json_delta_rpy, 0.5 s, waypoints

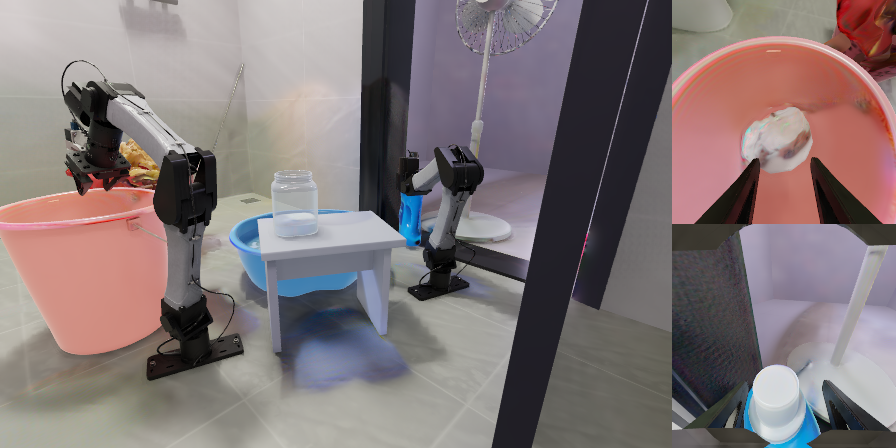R 371 -529 265, 66 -75 -8, -75 -66 2, 79. L 226 514 362, 49 35 -80, 58 -82 0, 52. Camera -700 341 533, 85 -41 -32, -43 -90 0

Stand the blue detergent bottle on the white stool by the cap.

{"right": {"position": {"x": 9.5, "y": -2.0, "z": -5.6}, "rotation": {"roll": 0.1, "pitch": 0.4, "yaw": 2.0}, "grip": 0.85}, "left": {"position": {"x": 0.0, "y": 0.1, "z": 0.0}, "rotation": {"roll": 0.0, "pitch": 0.0, "yaw": 0.1}, "grip": 0.58}}
